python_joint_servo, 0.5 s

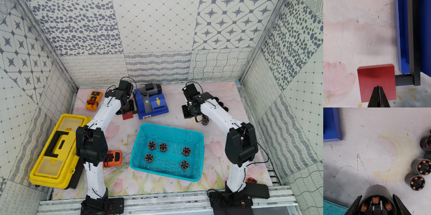R joints 22 110 94 -54 6 13, 422 -156 128, 33 3 -94, 14 -99 2, 43. L joints -16 120 108 -59 -9 -22, 468 199 122, 32 5 -95, 13 -99 0, 2. Camera -108 22 995, 56 -2 -83, -6 -100 -1
right.servo_j([0.390, 1.921, 1.647, -0.949, 0.110, 0.218])
right.gripper.move(0.043)
left.servo_j([-0.283, 2.088, 1.877, -1.029, -0.151, -0.384])
left.gripper.move(0.002)

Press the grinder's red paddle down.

right.servo_j([0.187, 1.795, 1.416, -0.798, 0.033, 0.036])
right.gripper.move(0.032)
left.servo_j([-0.281, 2.114, 1.900, -1.058, -0.144, -0.385])
